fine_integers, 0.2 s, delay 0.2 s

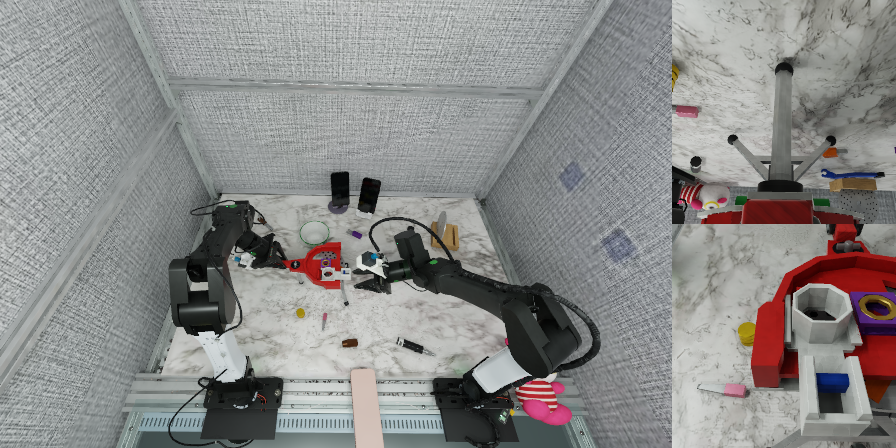R 272 0 144, 3 88 -48, 100 -2 2, 38. L 330 226 132, -3 -59 -80, 100 -3 -2, 20. Camera -100 82 882, 62 -2 -79, 0 -100 2
27178,16,14392,-15770,-15650,-9594,3842,33040,22566,13196,18844,18472,-6434,1995

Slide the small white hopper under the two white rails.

27203,29,14161,-15801,-15636,-9533,3854,33309,23503,13368,19349,18904,-5469,0
